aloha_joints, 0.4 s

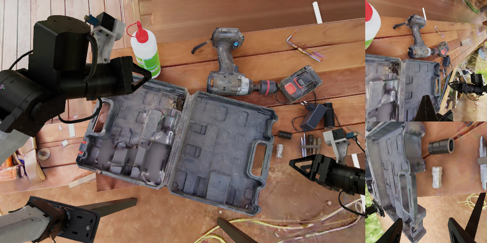R joints -21 97 57 -57 -42 -18, 280 -294 81, 15 66 -73, -4 -74 -67, 61. L joints -18 83 80 -41 24 -39, 361 121 280, 50 -59 -63, -2 -74 68, 0. Camera 157 -1 769, 25 5 -97, 22 -98 0
[-0.313, 1.444, 1.398, -0.711, 0.423, -0.687, 0.00, -0.359, 1.695, 1.003, -1.000, -0.732, -0.314, 0.65]

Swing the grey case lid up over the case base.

[-0.313, 1.444, 1.398, -0.711, 0.423, -0.687, 0.00, -0.220, 1.633, 0.779, -0.668, -0.940, -0.068, 0.65]
